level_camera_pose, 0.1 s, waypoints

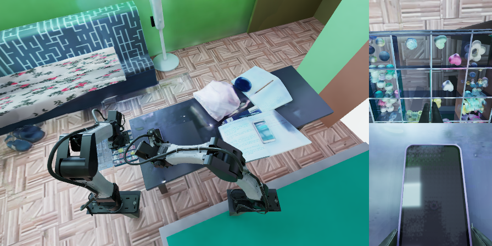R -136 891 390, -16 77 62, 94 -7 33, 73. L -329 925 424, -7 99 16, 95 2 31, 2. Camera 926, 0 86 51, 100 0 0
R466723347484577562594493533073 L418731356493599516595502531002

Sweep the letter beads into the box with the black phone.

R466718349481576563594496533032 L418731356492598516595502532000
